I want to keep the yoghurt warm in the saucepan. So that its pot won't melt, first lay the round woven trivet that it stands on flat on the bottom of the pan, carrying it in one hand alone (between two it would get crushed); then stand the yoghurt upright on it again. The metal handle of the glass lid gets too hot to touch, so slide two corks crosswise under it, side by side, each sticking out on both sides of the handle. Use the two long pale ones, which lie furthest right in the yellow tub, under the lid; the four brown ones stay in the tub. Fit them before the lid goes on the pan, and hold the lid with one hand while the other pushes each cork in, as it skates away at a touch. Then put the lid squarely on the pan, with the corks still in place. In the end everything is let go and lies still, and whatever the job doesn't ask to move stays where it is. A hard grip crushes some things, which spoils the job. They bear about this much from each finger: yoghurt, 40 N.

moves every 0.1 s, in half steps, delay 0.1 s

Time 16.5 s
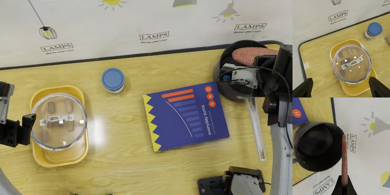C576 R569701325502576565500435576007 L417697291515580558597499475092

R495498505
R499498504
hold
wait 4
R494528497502500500494
R487554494
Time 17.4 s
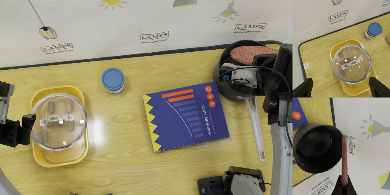C576 R568699327501574568499432574007 L417697291515580558597499475092

R486588486
R486600482494502501494
R494596485494504501494
R498594484494504501494
R500602484490504501494
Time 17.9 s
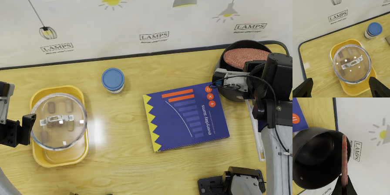C576 R566715328499572569499431572007 L417697291515580558597499475092

R500612484486504500494
R500604484486504500494
R500594484486504500494
R500574488490504501494
R499564490492504501494
